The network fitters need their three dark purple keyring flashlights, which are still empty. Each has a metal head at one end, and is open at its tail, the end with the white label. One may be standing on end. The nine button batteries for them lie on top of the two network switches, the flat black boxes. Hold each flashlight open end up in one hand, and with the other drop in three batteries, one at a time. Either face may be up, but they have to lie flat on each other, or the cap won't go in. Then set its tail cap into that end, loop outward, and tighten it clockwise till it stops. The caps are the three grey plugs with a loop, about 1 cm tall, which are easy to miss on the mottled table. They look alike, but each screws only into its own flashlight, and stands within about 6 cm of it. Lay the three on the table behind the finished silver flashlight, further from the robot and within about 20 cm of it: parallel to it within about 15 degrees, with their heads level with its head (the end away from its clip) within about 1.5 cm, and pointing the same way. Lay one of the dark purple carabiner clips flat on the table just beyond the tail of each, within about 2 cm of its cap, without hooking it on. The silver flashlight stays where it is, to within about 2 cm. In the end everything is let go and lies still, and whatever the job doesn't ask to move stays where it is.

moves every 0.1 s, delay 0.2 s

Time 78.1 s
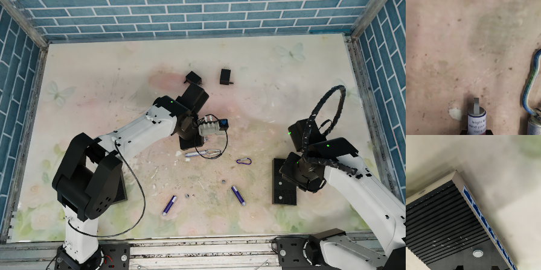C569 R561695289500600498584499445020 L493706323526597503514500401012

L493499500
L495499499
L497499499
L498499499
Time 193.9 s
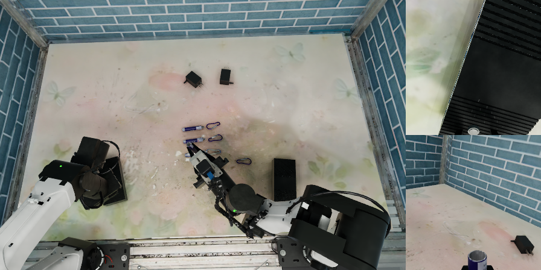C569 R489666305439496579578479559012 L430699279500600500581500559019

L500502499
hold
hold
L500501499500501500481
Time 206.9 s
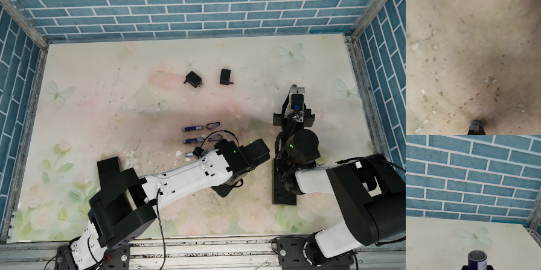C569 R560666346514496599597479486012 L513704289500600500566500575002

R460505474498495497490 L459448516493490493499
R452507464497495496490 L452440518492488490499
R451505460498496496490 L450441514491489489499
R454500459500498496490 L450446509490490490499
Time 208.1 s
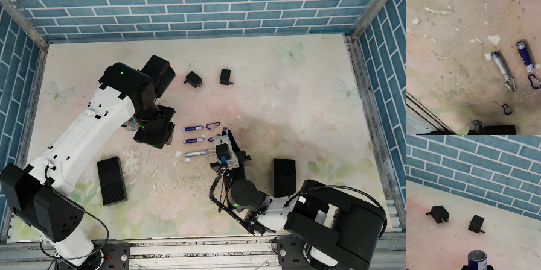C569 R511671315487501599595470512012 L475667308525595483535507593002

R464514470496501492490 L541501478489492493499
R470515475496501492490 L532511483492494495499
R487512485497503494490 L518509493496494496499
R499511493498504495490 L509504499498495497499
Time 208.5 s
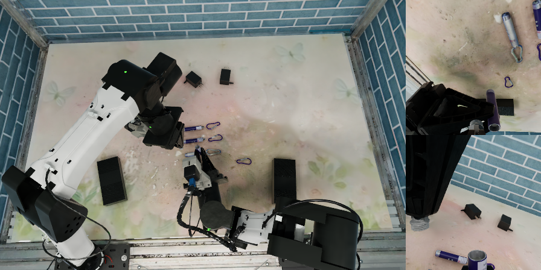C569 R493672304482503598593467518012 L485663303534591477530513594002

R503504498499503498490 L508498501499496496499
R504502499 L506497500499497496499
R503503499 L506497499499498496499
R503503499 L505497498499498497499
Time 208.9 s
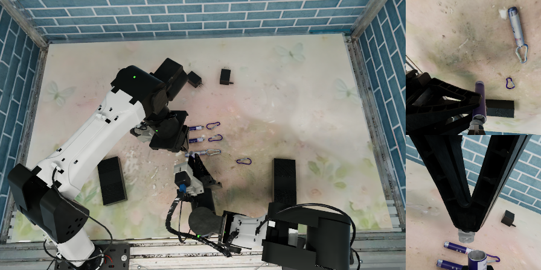C569 R491674301483505598591464518012 L486665303535590476527515595002

R503502498 L504497498499499497499
R502501498 L502497498
L501497499
L500497499
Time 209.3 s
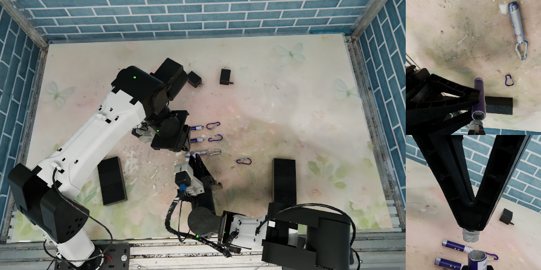C569 R492675301484506599591463517012 L488665303538589475526515595002

L500497499
L499497500
L499498500
L499498500
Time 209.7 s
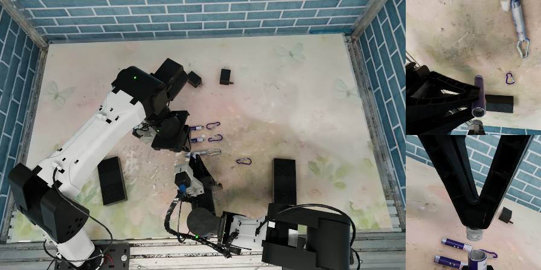C569 R492675301485506599591462516012 L488665302538589475526516595002

L499498499
L499498500
L500498500
hold
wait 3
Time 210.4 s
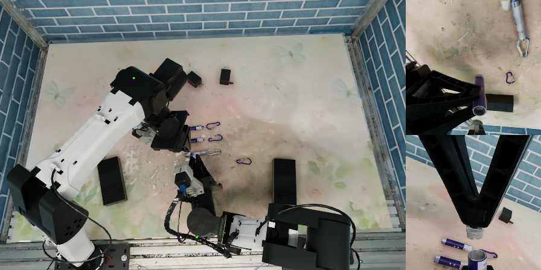C569 R492675301485506599591462516012 L488665302539589475526515595003

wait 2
L503503501
L505507501
L505507501
L505510499
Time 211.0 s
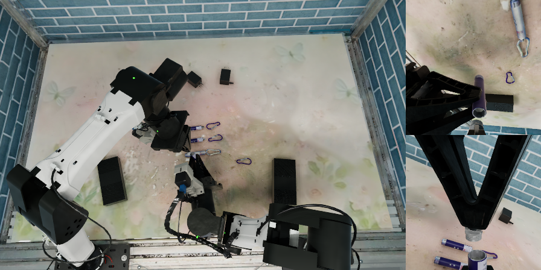C569 R492675301485506599591463516012 L488665302539589476526515595003

L505512497
L505512497
L505511498
L504510498
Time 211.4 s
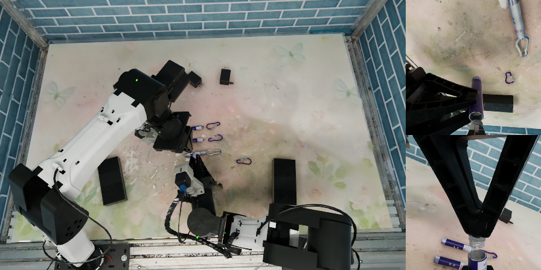C569 R492675301485506599591462516012 L489667302539589476527514595003

L504511498
L503509498
R499498501 L502507499
R498498501 L502507499
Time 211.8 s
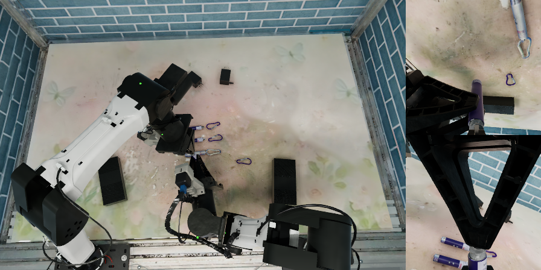C569 R492675301485507599591461517012 L490669302540589476527514595003

R498498501 L502507499
R498498501 L502507499
R498498501 L502507499
R498498501 L502506499
R498498501 L502506499
R497497501 L501506499
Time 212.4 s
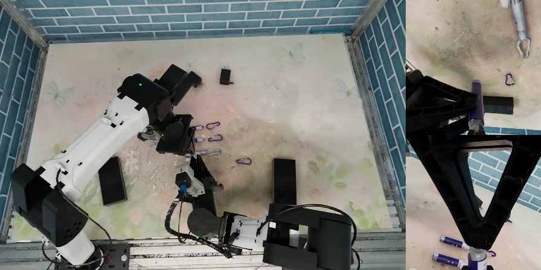C569 R493676301485507599591461516012 L490669302540589476526514595003

R497497501 L500506499
R497497501 L500505499
R497497501 L500505499
R497497501 L500505499503510499499
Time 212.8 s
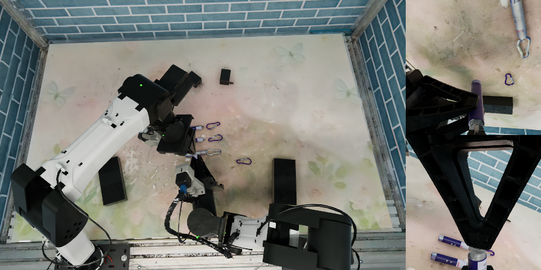C569 R493676301486507599591461516012 L491669302540589477526513596003

R497497501 L500505499508520496499
R497497500 L500505499512529494499
R497497500 L500505499514535492499
R497497500 L500506499515537492499
R497497500 L500506499516538491499
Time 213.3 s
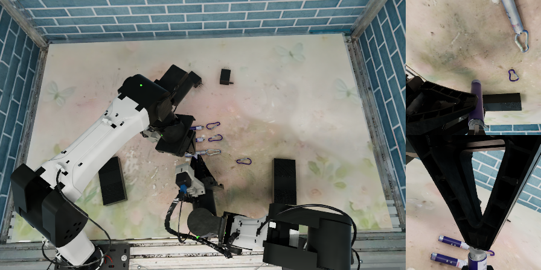C569 R493676301486507599591461516012 L491669302540589477541506591003

R497497500 L500506499516539491499
R497497500 L500506499516540491499
R498498500 L500506499516540491499
R498498500 L500506499516540491499
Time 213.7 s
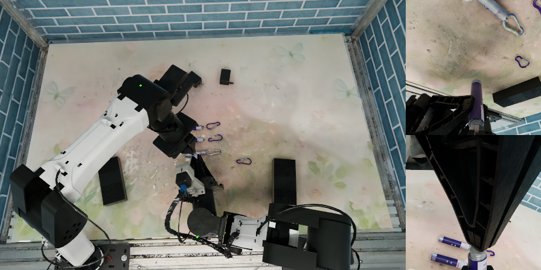C569 R493675301486507599591461515012 L491669301540589477568488572003

R498499500 L501506499516539491499
L501506499516539491499
L501506499516540491499
L500506499516540491499
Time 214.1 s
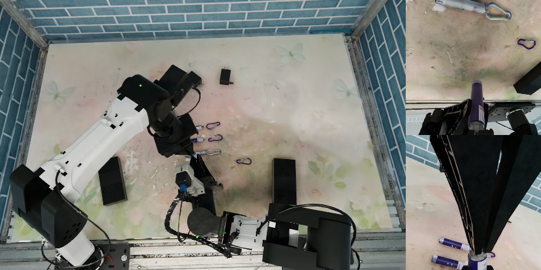C569 R493675301486506599591462515012 L490669301539589477587472541003

L500506499516540491499
L501506499516540491499
L501506498516540491499
L501506499516540491499
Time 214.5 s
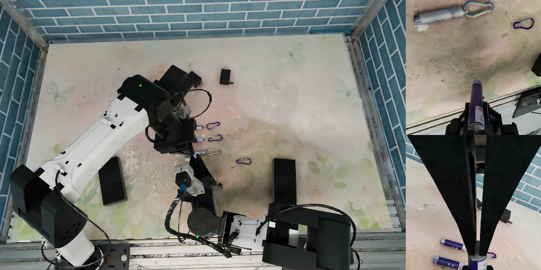C569 R492675301486506599591463516012 L490669301539589477592461504003

L501506499516540490499
L502505498516541490499
L502506498516541490499
L502506499516541490499
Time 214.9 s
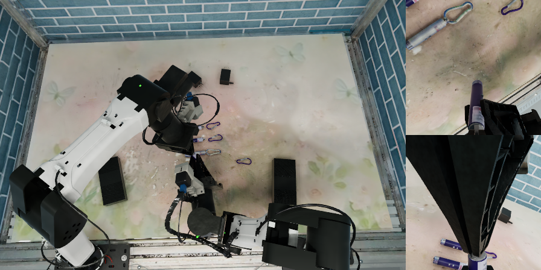C569 R492675301485506599591463516012 L489669301538590477583456467003

L502506499515541490499
L502506498515541490499
L502505498515541490499
L503505498515541489499
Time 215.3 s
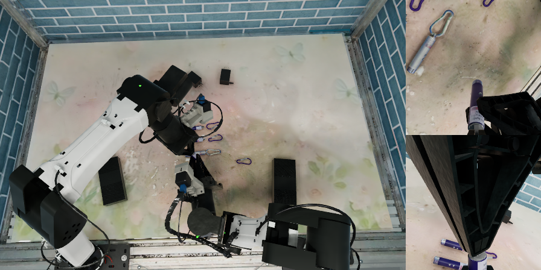C569 R492675301485506599591463516012 L489669301538590478562458434003

L500500500500500500499
L500500500500500500499
hold
hold
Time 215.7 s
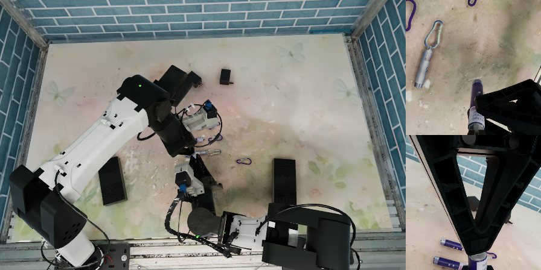C569 R492675301485506599591463516012 L489669301538590478545461420003

hold
L500498500
L500496500
L500496500500501500520
L501496501501501499520
R502501500 L501496501501501499514
R506503500 L501497503
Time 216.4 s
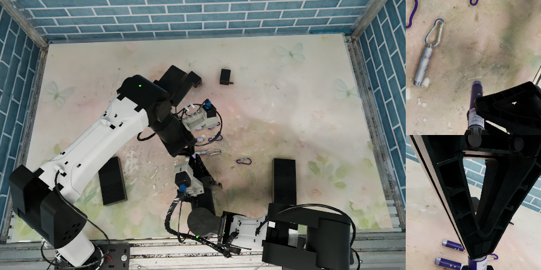C569 R491674301484506599592464517012 L489669301537590477547461421014

R506503500 L500497503
R506503500 L501497503
R506503500 L497490505
R505503499 L494483508
R505503499 L478480511503497502500
R505504500 L462483512504494505500
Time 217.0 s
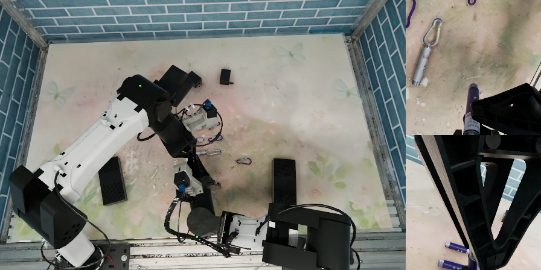C569 R491674301483506598592464518012 L489667301538590478545461420021

R505505505495505502490 L443491513505489509500
R505506511491509506490 L433491512508487511500
R504506520485515513490 L429495510510487512500
R503507526481519517490 L429500510510487512500
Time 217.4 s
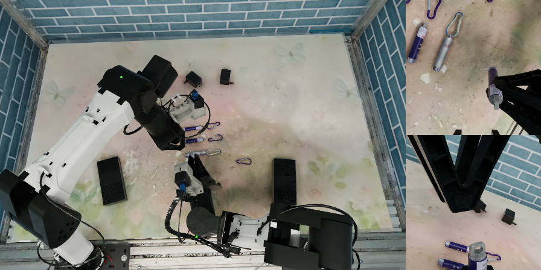C569 R491674301484507598593466517012 L479664306536592484553465423021

R508514530477522518490 L430507512511487513500
R514522528474522516490 L431511514512486514500
R516527526471522516490 L434514517513486514500
R516529525469522518490 L436515518514486513500
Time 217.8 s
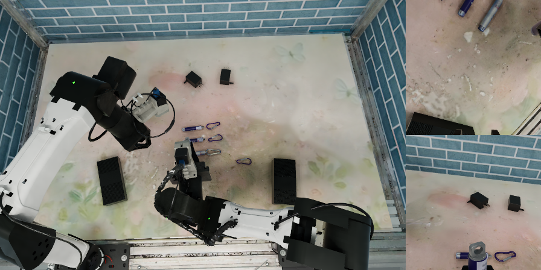C569 R488670309496520598599491505012 L458664307527596495568477430021

R515536522468522517490 L444513519513488512500
R517543517466521515490 L451511518512490511500
R515543515466520514490 L469505515509494508500
R514539514467520516490 L481501511507497505500
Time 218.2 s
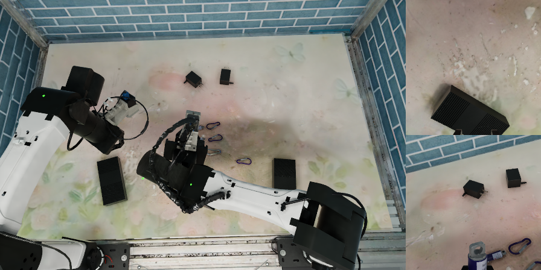C569 R488670320507544589597517484012 L440670309515599506580491440021

R511537513468520517490 L490498508505499503500
R509537511468520518490 L492498505504499502500
R507538510467520518490 L493498503503499502500
R507539508467520518490 L493498503503499502500
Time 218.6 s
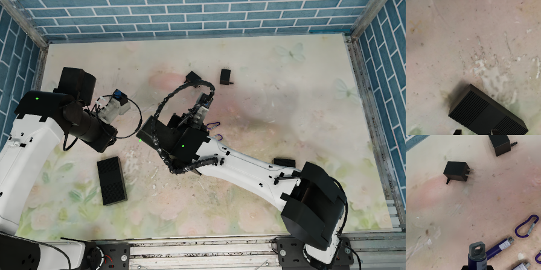C569 R489674329510568572585531458012 L435671311511599511581497442021

R506539506467519519490 L494498502503499502500
R505540505467519519490 L496498501
R503540504467519520490 L498499501
R501540503467519521490
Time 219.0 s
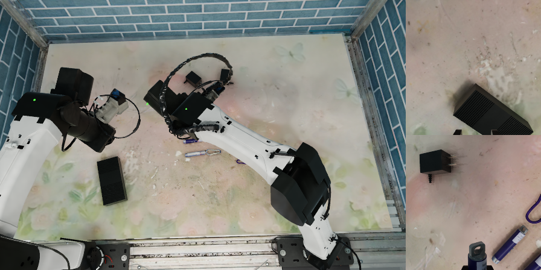C569 R489680337504586551565536433012 L434671312509599513582500443021

R501541501466518521490
R499540500467518521490
R498536498470516519490
R498534495472513516490
